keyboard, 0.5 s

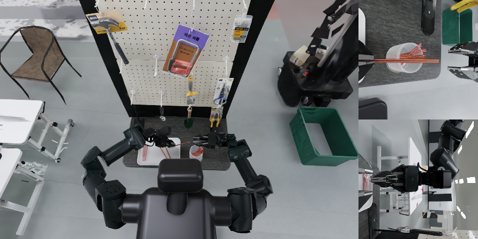R 80 1145 619, -99 8 6, 6 0 100, 24. L -65 1204 621, 69 72 -1, -2 1 -100, 3. Camera 1394, -2 83 56, 100 2 0

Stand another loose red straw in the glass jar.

R> a2 x1 L> f1 w1 x3
